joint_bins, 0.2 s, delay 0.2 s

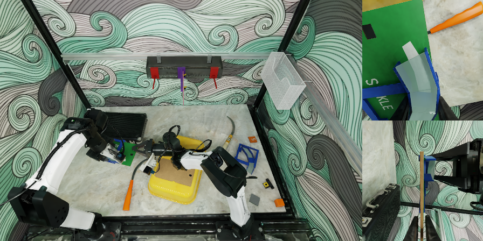R joints 45 114 64 46 -41 -101, 299 154 199, 8 100 -6, -14 7 99, 7. L joints -8 83 85 -84 3 108, 262 263 207, 11 -7 -99, -89 44 -13, 35. Camera -126 -55 908, 64 0 -77, -1 -100 0

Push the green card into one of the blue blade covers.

128 128 128 127 128 129 60 128 128 128 128 128 128 0
